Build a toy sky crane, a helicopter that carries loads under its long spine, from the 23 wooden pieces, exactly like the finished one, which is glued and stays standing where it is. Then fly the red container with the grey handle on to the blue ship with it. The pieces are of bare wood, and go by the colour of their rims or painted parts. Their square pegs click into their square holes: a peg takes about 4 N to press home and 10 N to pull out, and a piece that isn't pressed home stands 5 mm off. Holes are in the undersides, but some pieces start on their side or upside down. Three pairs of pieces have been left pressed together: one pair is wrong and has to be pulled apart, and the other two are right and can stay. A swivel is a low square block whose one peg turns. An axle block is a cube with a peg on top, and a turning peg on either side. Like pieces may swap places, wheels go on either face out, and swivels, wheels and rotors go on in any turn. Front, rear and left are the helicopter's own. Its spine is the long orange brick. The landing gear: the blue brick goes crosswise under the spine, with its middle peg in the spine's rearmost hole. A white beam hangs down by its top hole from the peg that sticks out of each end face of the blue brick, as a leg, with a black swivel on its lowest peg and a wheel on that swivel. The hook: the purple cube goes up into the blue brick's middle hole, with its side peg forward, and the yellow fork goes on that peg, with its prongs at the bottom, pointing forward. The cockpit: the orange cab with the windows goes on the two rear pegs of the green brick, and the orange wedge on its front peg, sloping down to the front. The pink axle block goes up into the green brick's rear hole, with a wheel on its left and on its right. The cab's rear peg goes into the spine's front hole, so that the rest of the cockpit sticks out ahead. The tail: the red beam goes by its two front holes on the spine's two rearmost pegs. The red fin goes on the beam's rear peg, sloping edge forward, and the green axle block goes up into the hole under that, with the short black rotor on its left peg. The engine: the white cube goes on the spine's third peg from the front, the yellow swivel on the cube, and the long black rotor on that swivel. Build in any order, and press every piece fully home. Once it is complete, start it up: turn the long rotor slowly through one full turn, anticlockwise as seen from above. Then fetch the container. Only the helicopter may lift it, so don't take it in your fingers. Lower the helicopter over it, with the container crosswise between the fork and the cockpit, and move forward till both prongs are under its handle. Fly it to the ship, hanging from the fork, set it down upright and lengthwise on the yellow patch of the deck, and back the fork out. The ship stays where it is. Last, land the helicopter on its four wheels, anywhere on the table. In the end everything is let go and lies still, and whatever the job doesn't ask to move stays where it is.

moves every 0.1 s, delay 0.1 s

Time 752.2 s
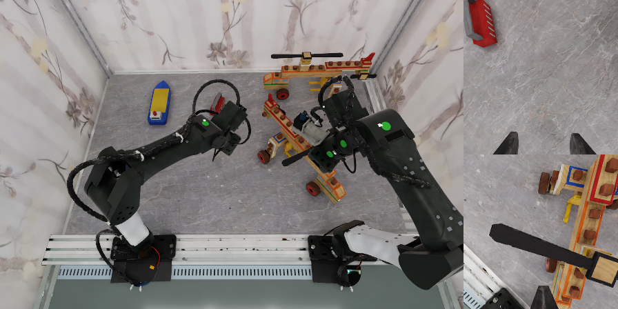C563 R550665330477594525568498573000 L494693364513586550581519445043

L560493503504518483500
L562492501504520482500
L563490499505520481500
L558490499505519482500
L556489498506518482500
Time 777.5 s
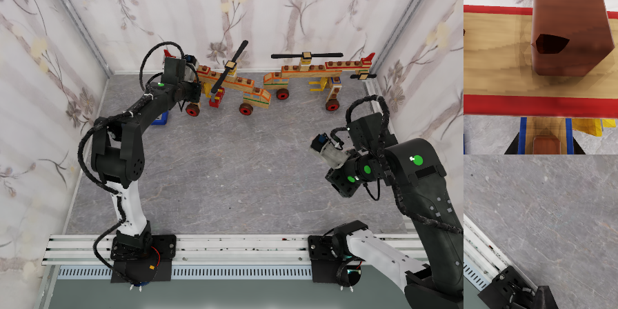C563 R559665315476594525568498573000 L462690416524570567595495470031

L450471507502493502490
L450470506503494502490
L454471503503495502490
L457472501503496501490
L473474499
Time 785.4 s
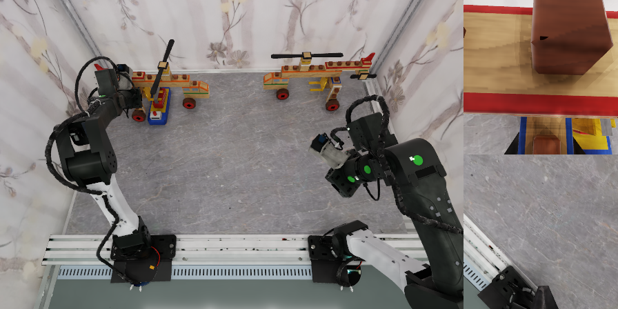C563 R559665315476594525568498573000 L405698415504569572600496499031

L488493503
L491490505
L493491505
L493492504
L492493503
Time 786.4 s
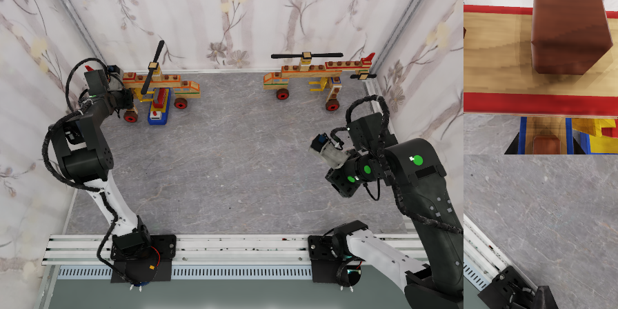C563 R559665315476594525568498573000 L397699416503569572600496500031

L501492503
L501492503
L501492503
L501492502
L500495501
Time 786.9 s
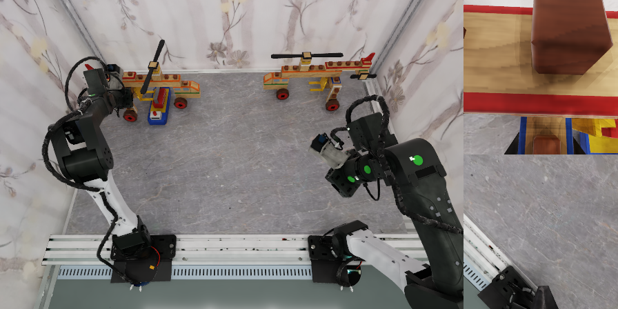C563 R559665315476594525568498573000 L397697417503569572600496499031

hold
hold
hold
hold
hold
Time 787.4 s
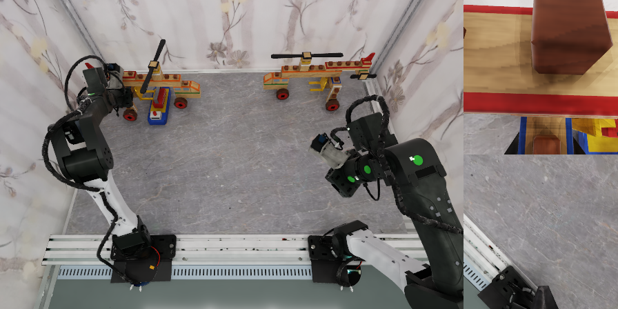C563 R559665315476594525568498573000 L397697417504569572600496498031

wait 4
L500490500
L500481500
L500473499
L501467497
L502467483
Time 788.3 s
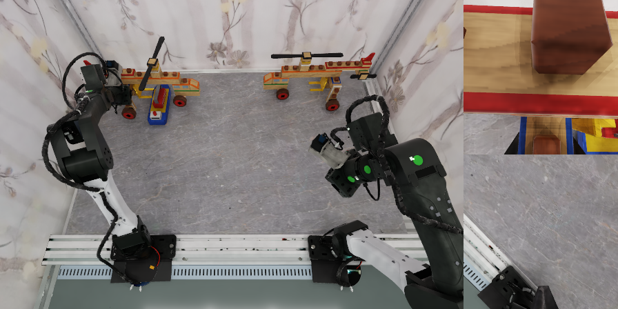C563 R559665315476594525568498573000 L397694418504569572600496498031

L504467470501501501490
L506470457
L508475449501502501490
L509485455
L510495455499503500490
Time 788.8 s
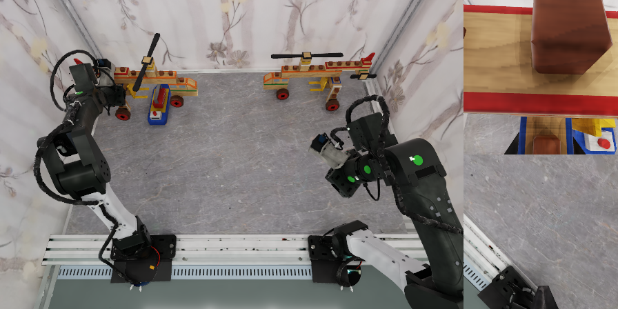C563 R559665315476594525568498573000 L397684407503568573600497498031

L511502454499504500490
L510506456498504500490
L510503456499504500490
L510501457501504500490
L511503459500504500490
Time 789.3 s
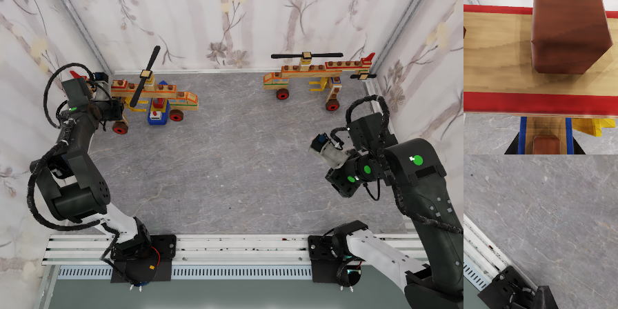C563 R559665315476594525568498573000 L398683391505569572600498496031

L512505457500504500490
L513507457500505499490
L513511458499504499490
L513513457498505498490
L514515455497506498490
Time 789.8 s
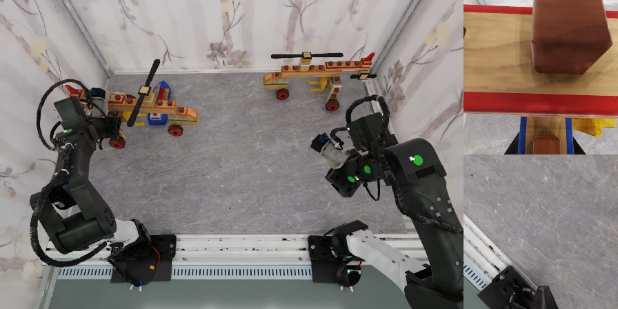C563 R559665315476594525568498573000 L399682376505567574600499494031

L515517458496506497490
L516524456495506497490
L517531456495507497490
L517533460495507496490
L516538467494507495490
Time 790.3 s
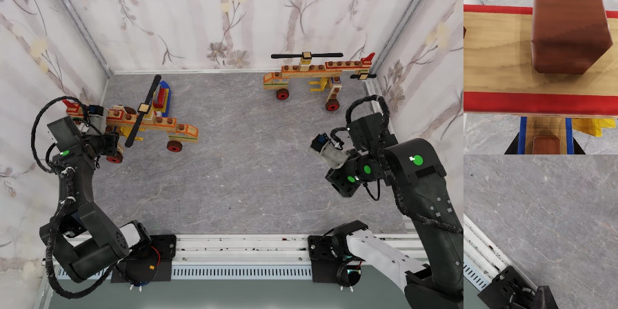C563 R559665315476594525568498573000 L400685360505567574600502491031

L516537475495507495490
L516533482496506495490
L515530487497505495490
L513525493499505496490
L512523495500504496490
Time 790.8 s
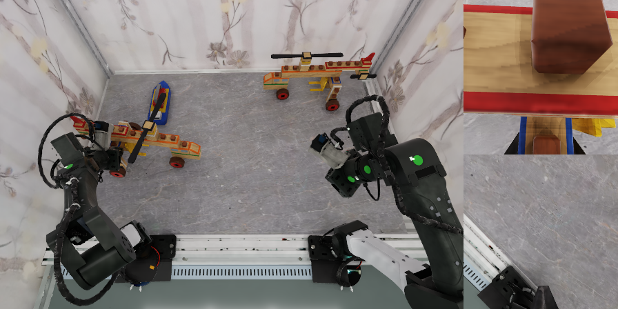C563 R559665315476594525568498573000 L401693355508570571599501488031

L511524495499503495490
L512525494498503494490
L512525494497503494490
L512525494497503494490
L512526493496503494490
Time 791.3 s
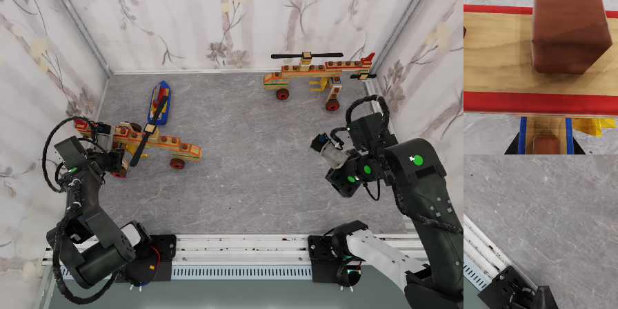C563 R559665315476594525568498573000 L401696356507568573599503487031

L512526493496503494490
L513525492496503493490
L513522492496503493490
L513520492496503493490
L513519492496503493490
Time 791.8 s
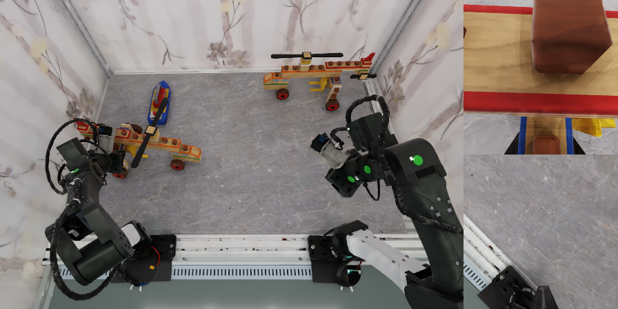C563 R559665315476594525568498573000 L401698356507568573599503487031

L513519491496502493490
L514519491496502493490
L512517492496502494490
L509511495497502495490
L505506497498501498490
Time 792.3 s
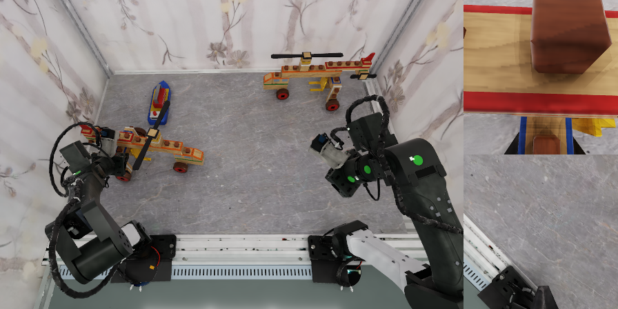C563 R559665315476594525568498573000 L403701354511568572599499485031

L503504497
L502503497
L501502497
L500502498
L500501498
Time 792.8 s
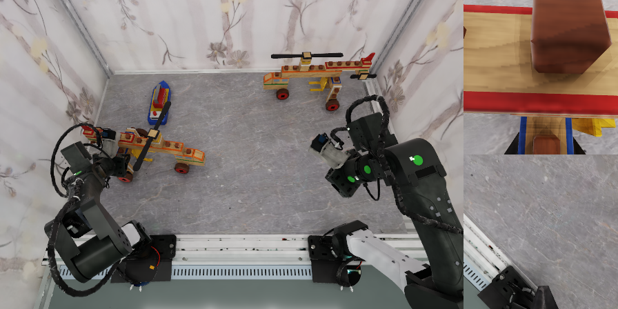C563 R559665315476594525568498573000 L404702354513569571599497485031

L500501498
L500501498
L500501498
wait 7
L499501500500500500514
L499500500500500500512
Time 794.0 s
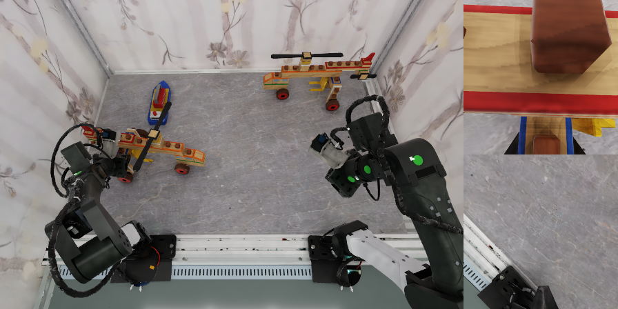C563 R559665315476594525568498573000 L404702354513569571599497485031

L500500501500500500511
L499504499
L498506498497499500500
L497507498497498500500
L498507497497498500500
L498507497497498500500
L498507497497498500500
L498507497497498500500
L498506498497499500500
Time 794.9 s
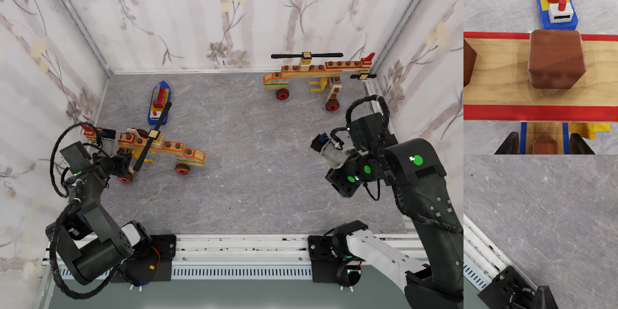C563 R559665315476594525568498573000 L404701355514567573599497484042

L499505498
L499503498
hold
hold
hold
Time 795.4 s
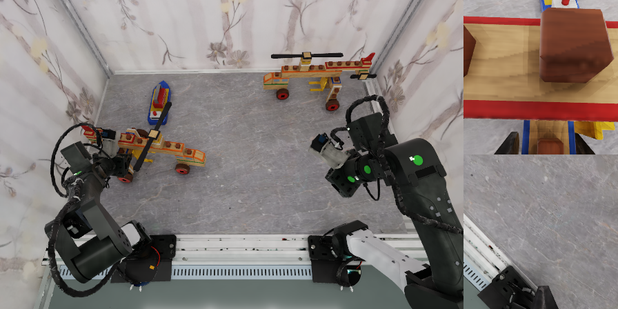C563 R559665315476594525568498573000 L404702354513568572599497485042

hold
R500500500500500500540 L500496495
R500500500500500500540 L498491491
R500500500500500500536 L497486488
R500500500500500500511 L497481488
R500500500500500500506 L499476485503502501515
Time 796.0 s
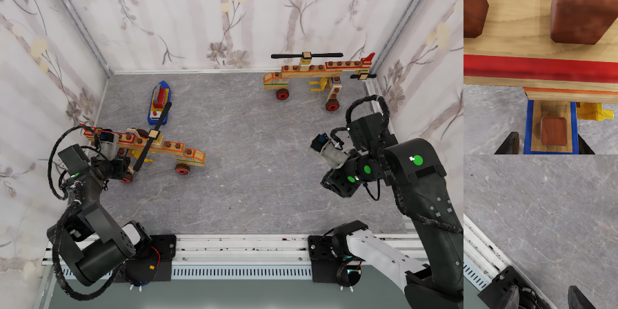C563 R559665315476594525568498573049 L402701350512570570599497487042

L500473482503503500515
L501473480503503500509
L503475482502504499500
L505479485502505498500
L507482488501505498500
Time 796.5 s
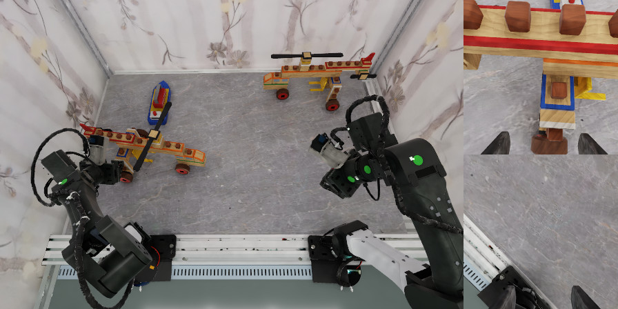C563 R559665315476594525568498573050 L400694344509570571599499489057

L507486493502505498500
L507487494502505499500
L505487495503504499500
L504485495503503500500
L504484496504503500500
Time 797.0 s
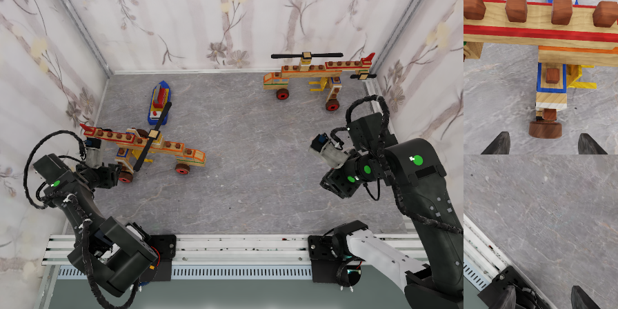C563 R559665315476594525568498573050 L400692340511571570599497487057

L504484496504503500500
L503485496504503499500
L503487498504503499500
L504488500504503499500
L505490502504503499500
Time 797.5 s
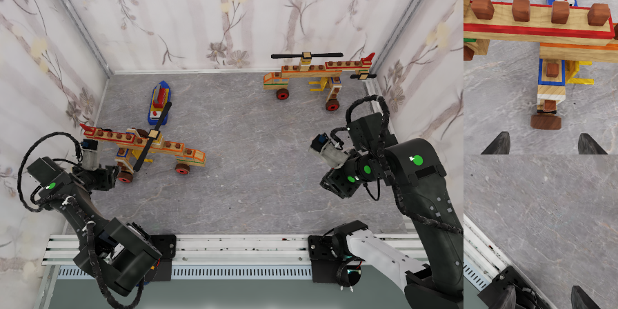C563 R559665315476594525568498573050 L400690337511571570599497487057

L504490503504503500500
L503489503504503500500
L503489503504503500500
L503491503503502500500
L502495502
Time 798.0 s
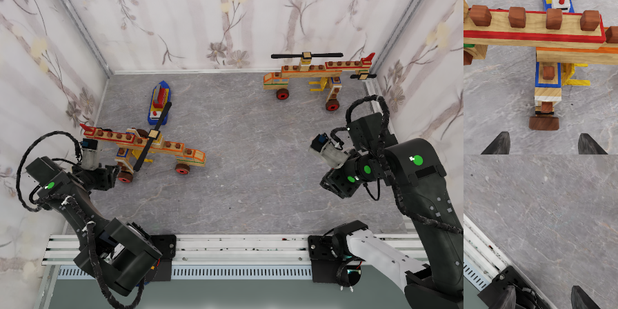C563 R559665315476594525568498573050 L400687338513569571599497485057

L502498500
hold
hold
hold
hold
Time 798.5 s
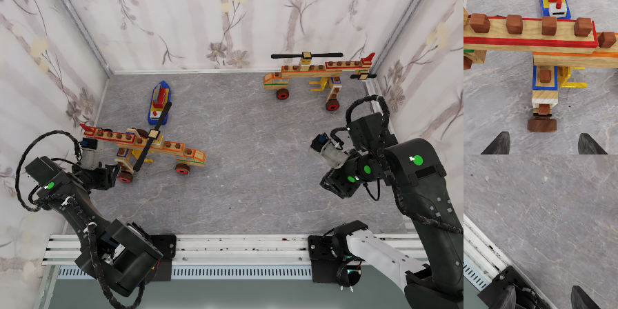C563 R559665315476594525568498573050 L401687338513568572599497485057

hold
hold
hold
hold
hold
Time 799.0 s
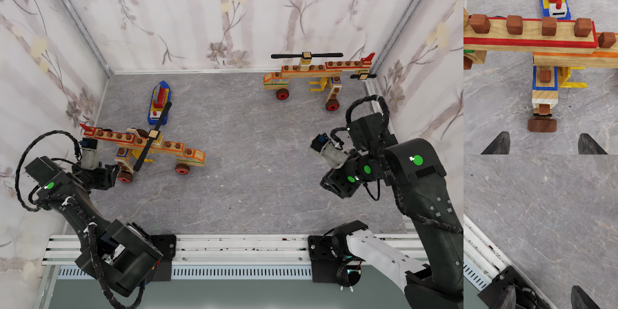C563 R559665315476594525568498573050 L401687338513568572599497485057

hold
hold
hold
hold
hold
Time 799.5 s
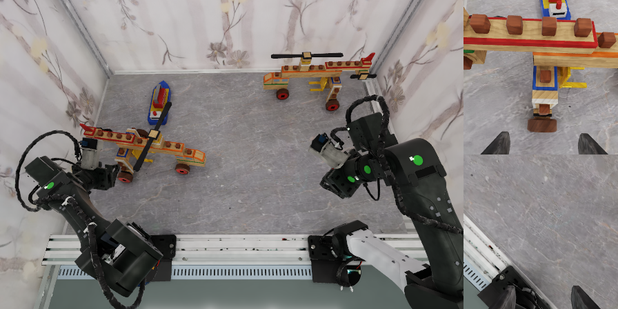C563 R559665315476594525568498573050 L401687338513568572599497485057

done
